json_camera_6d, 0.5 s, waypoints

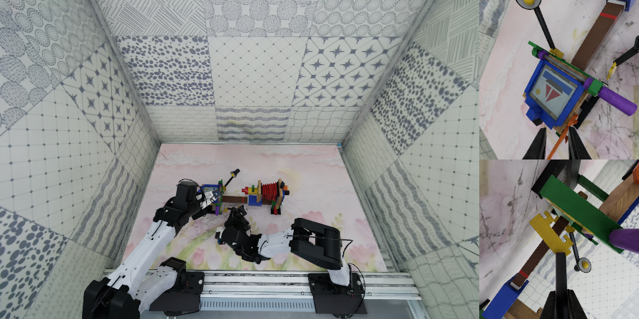R -23 229 865, -18 -57 80, -61 -58 -55, 10. L -154 173 827, 22 -2 98, 46 88 -9, 22. Camera 906, 0 -62 -78
{"right": {"position": [-0.023, 0.229, 0.865], "rotation": [-0.773, 0.588, 0.237, -0.607, -0.577, -0.546], "gripper": 0.010}, "left": {"position": [-0.154, 0.173, 0.827], "rotation": [0.860, -0.469, -0.201, 0.461, 0.883, -0.086], "gripper": 0.022}}

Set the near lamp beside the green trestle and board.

{"right": {"position": [-0.028, 0.226, 0.863], "rotation": [-0.776, 0.585, 0.234, -0.602, -0.579, -0.549], "gripper": 0.000}, "left": {"position": [-0.154, 0.173, 0.827], "rotation": [0.860, -0.468, -0.202, 0.461, 0.883, -0.085], "gripper": 0.022}}
